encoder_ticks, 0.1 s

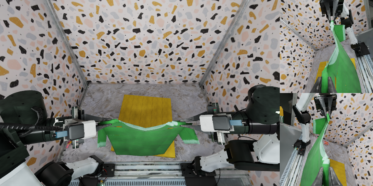R joints 78 80 149 -88 -2 -29, 40 -74 552, 16 93 -33, 89 1 45, 10. L joints -31 68 141 -94 41 48, 47 151 550, 27 -93 -26, -84 -9 -54, 11. Camera -124 60 878, 65 -2 -76, -1 -100 1
2941,2955,3740,1044,2026,1720,10,1693,2819,3649,981,2513,2592,11

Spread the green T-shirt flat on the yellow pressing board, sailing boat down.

2929,2949,3728,1048,1973,1778,0,1689,2803,3627,988,2515,2595,0
